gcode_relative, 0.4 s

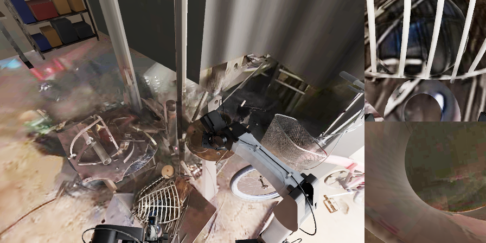R 380 -152 1017, 53 1 -85, -17 -98 -11, 12. L 103 122 701, 67 -7 -74, -10 -100 0, 92. Camera -74 -1 1665, 67 -3 -74, -5 -100 0

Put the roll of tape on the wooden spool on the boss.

T1 G91 G1 X0.2 Y0.3 Z-0.7 A-2.3 B0.1 C-0.2 S2.6
T2 G91 G1 X0.7 Y0.0 Z-2.4 A0.1 B-0.1 C-0.1 S56.6
